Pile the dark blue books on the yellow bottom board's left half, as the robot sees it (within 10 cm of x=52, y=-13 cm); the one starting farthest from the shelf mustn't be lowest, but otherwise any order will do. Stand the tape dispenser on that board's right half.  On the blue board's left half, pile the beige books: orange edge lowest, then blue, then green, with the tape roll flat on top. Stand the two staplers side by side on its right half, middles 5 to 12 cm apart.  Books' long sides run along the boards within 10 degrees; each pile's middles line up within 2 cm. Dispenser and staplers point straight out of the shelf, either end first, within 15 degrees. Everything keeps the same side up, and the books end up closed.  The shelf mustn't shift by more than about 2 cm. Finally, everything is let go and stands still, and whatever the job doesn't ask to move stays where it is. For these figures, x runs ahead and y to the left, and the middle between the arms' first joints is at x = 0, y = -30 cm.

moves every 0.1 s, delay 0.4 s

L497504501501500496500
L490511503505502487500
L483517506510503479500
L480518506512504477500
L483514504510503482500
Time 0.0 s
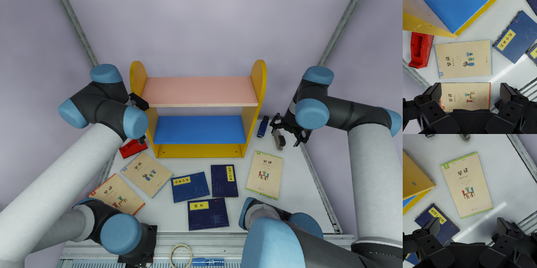C550 R578649361499600497576499435085 L426646363500600500575500434085

L488510502507502488500
L493506500504501494500
L496504499502501497500
L498503498
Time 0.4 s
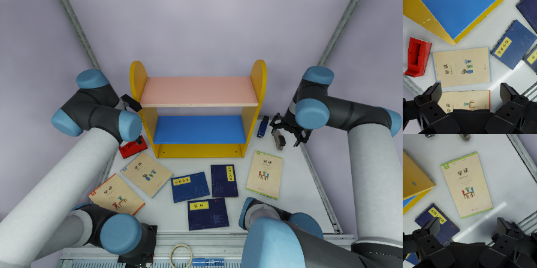C550 R578649361499600497576499435085 L423649365516598507573493432085

L499503498
L499503498
L499502499
hold
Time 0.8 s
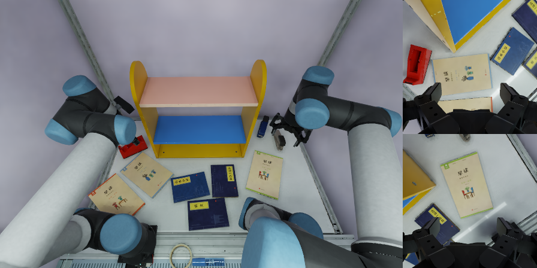C550 R578649361499600497576499435085 L421650366522597511572491431085

hold
L498504506
L491515521501503500500
L478533542502506501500
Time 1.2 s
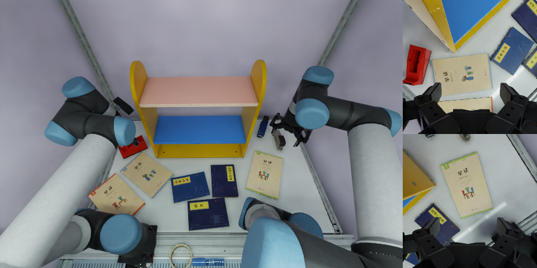C550 R578649361499600497576499435085 L421650365522597510571491430085

L460555563503509501500
L441579576504512501500
L448569562504510501500
L434584561504512501500
L424595552505512501500
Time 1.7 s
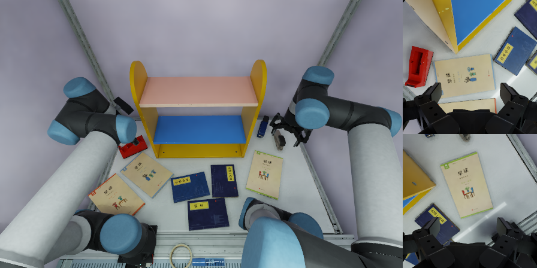C550 R578649361499600497576499435085 L418655371522597511569492428085

L437578539504510500500
L431585532504510500500
L435581522504509500500
L445570515504508500500
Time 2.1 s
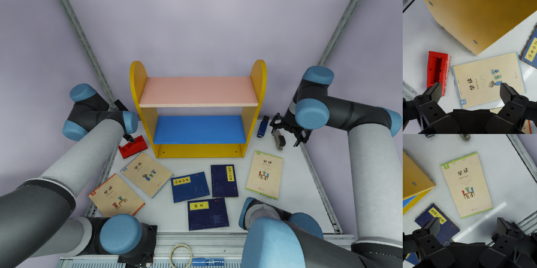C550 R578649361499600497576499435085 L404673387522597512562495422085

L460551509503506501500
L475532505502504501500
L487517502
L494509501
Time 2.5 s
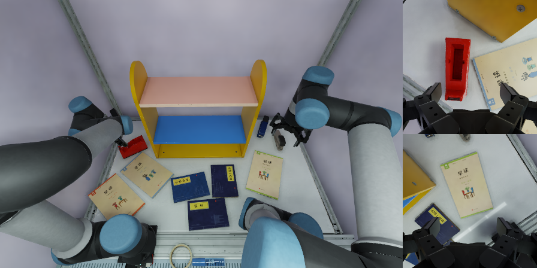C550 R578649361499600497576499435085 L388693395523596514556498417085

L497505501
L499503501
hold
hold
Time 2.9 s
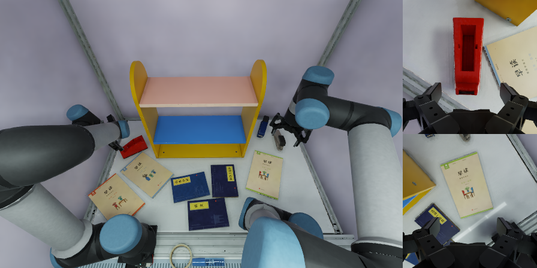C550 R578649361499600497576499435085 L382701396523596515553500415085

hold
L501498500
L501498500
L501498501
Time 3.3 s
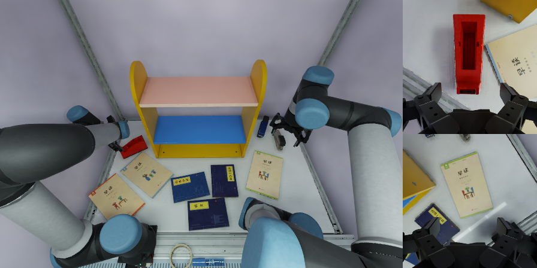C550 R578649361499600497576499435085 L381702396523596514552500415085

L501498501
L501498501
L500498501
L500498501
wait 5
L501506500
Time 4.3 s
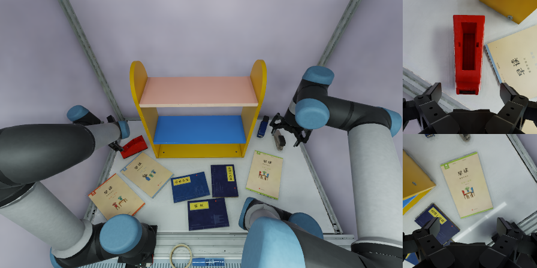C550 R578649361499600497576499435085 L382701396523596515553500415085

L502512500
L503518500
L504523500499501499500
L505526499
L504522499
L504523499
L503524499
L503526500
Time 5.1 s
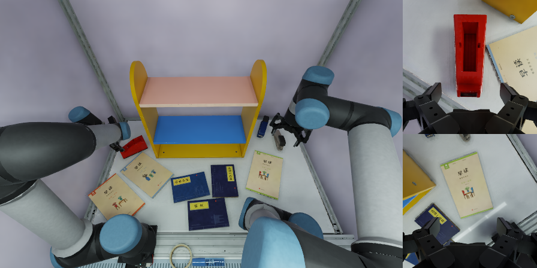C550 R578649361499600497576499435085 L382704397523596515552501415085

L503527500
L503526500
L503527499
L504527499
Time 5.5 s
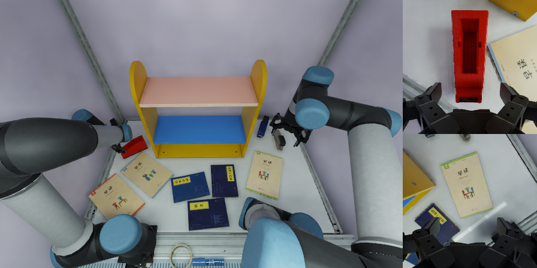C550 R578649361499600497576499435085 L383709397524596515552500415085

L504528499500499499500
L503523498
L506518494502495497500
L508514490503491495500
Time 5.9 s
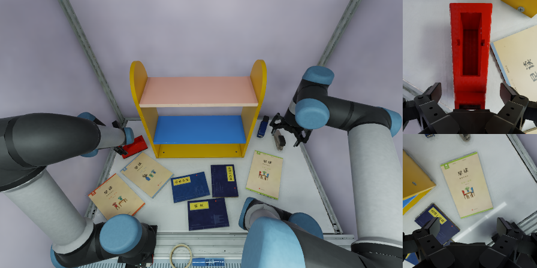C550 R578649361499600497576499435085 L383714398524596515552500414085

L510511487504488493500
L511509486505486492500
L511507485505486492500
L510506486505486492500
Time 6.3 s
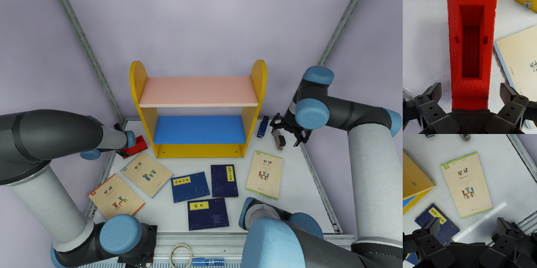C550 R578649361499600497576499435085 L384719398525596517554501416085

L509505487504488493500
L508505487505489492500
L508505488506489492500
L508505488507490492500
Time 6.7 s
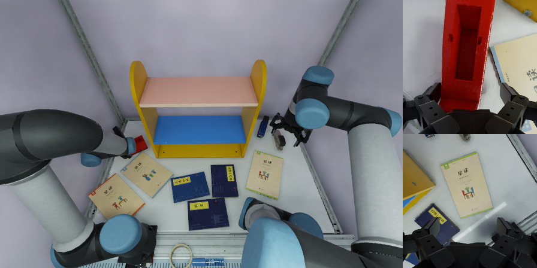C550 R578649361499600497576499435085 L387720396528593524563501422085

L508505489507490492500
L507505490505492493500
L506505490505493493500
L506505491505493493500
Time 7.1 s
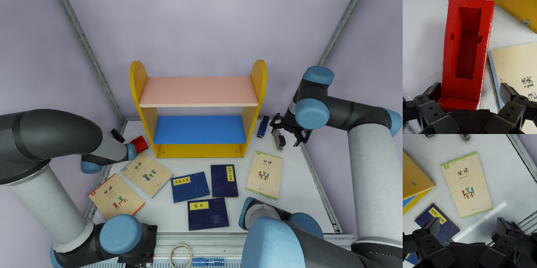C550 R578649361499600497576499435085 L389720394531589532570502428085

L505505491505493494500
L505505491505494494500
L505505492504494494500
L505505492504495495500
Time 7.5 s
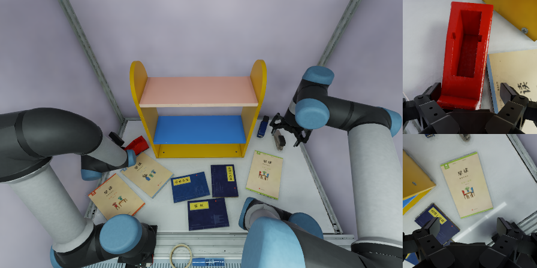C550 R578649361499600497576499435085 L390720393533585540574502433085

L504505492503495495500
L504505492503495495500
L504505492503495495500
L504505493503495495500
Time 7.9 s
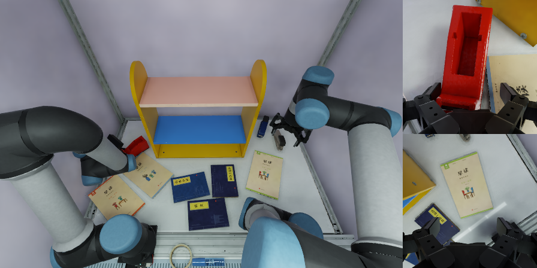C550 R578649361499600497576499435085 L391720393535582546578502437085

L505504493503495495500
L505504493503496495500
L505504492503496495500
L505505492503496495500
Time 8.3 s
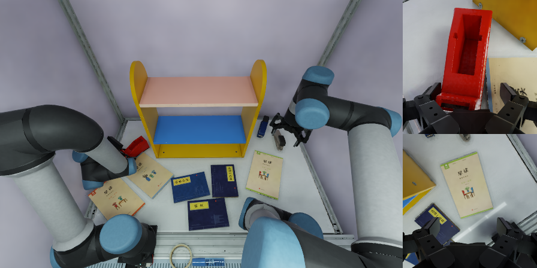C550 R578649361499600497576499435085 L392720392536578551580502440085

L504505492503496496500
L503505493502496497460
L503505494501497497460
L502504494500498498460
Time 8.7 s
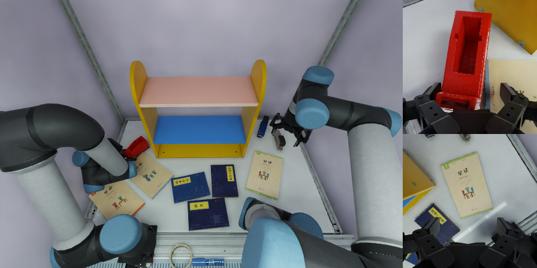C550 R578649361499600497576499435085 L392719392537575555582502443085

L502504495
L501504495498500499460
L501504495498500499460
L501504495498500499460
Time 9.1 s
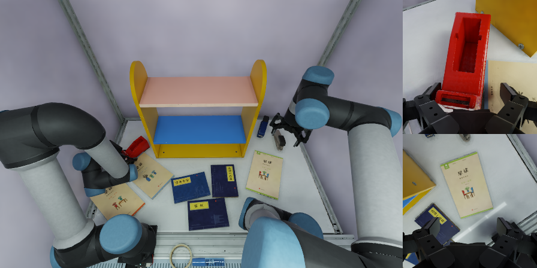C550 R578649361499600497576499435085 L393720391537573558584501445072

L501504495498500499460
L501504495
L501504495
L501504496
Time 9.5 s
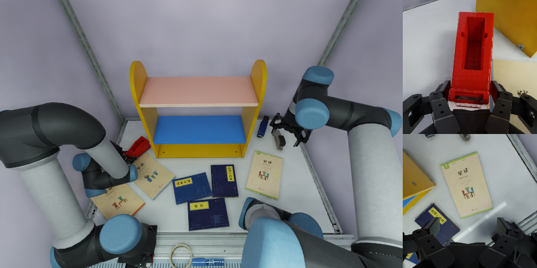C550 R578649361499600497576499435085 L393719391537573558584501445058

L501505496
L501505496
L501504496
L501504496
L501504496
L501504496
L501505496
L501504496
L501504496
L501485491
L501467486
L500450483495498502490
L499438481492497504490
L497432481486495507490
L495429482481494510490
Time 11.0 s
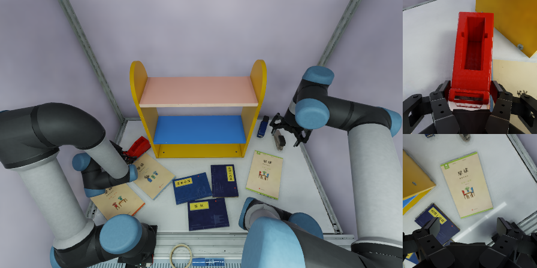C550 R578649361499600497576499435085 L393718390537573557584500445058

L494429482477492512490
L494429483475492514490
L493429484474492514490
L493430484474492514490
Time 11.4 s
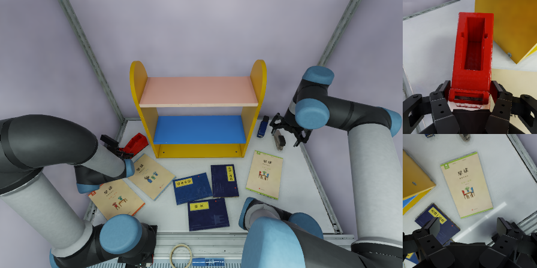C550 R578649361499600497576499435085 L392703387533579552585499448058

L495446488481494511490
L497462491487495508490
L498478494493497505490
L499488497497498502490
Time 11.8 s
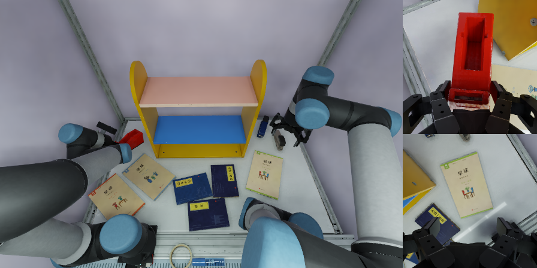C550 R578649361499600497576499435085 L391687384520591536589499454058

L499494499
L500497500
hold
hold
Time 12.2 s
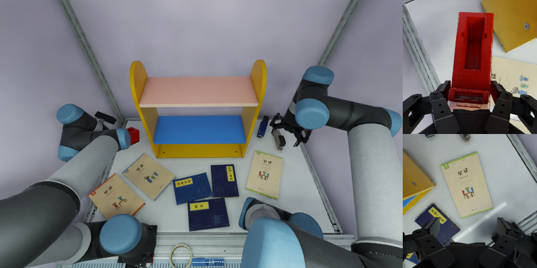C550 R578649361499600497576499435085 L390678381513596527590500457058

hold
hold
hold
L502502498499499500490
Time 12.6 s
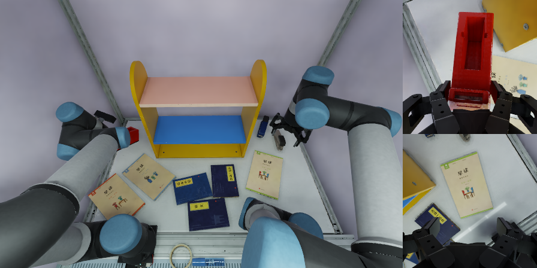C550 R578649361499600497576499435085 L390677381513596526591500458058

L507504493496496498490
L514506484491491495490
L521509474486485493490
L529511463481479491490
L534512454476474491490
L537512446472470491490
L538512440470467493490
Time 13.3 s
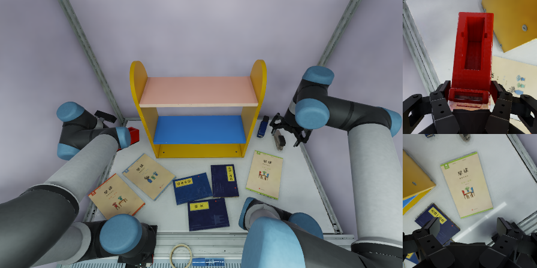C550 R578649361499600497576499435085 L392677380514596524592496462058

L536510437469466495490
L533508438469467497490
L528506442472470499490
L523504449476475501490
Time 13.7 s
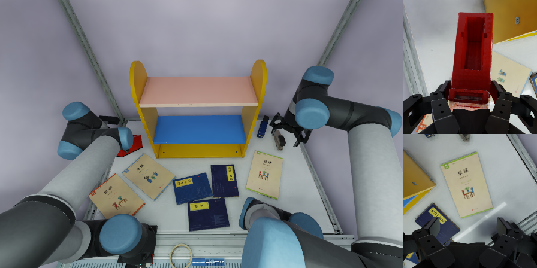C550 R578649361499600497576499435085 L400680369518598508597483485058

L516503461481482502490
L510502473487488502490
L506502483492493501490
L503502490496497500490
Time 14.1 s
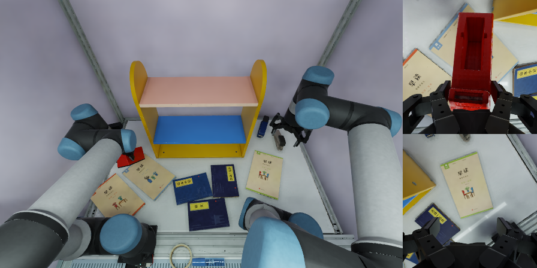C550 R578649361499600497576499435085 L408681355521597489597481516058

L502502494
L501502495
L500502496
L500502497
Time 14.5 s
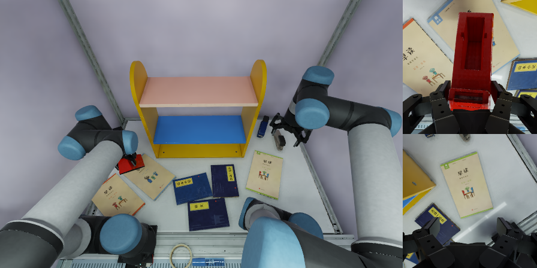C550 R578649361499600497576499435085 L410681350521596482595484527058

L500502498
hold
hold
hold
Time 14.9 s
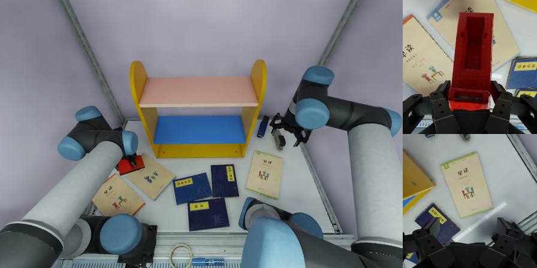C550 R578649361499600497576499435085 L410681349521596482595484527058

hold
L502500501500500501490
L507501504499500503490
L516503507499500505490
L528504511499501508490
L540506514499502511490
L553508515500502513490
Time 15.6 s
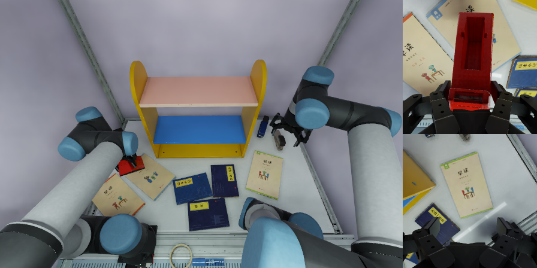C550 R578649361499600497576499435085 L411682349521596481595484527058

L564510515502502515490
L575511514504502517490
L583511510507502517490
L591510505510502517490
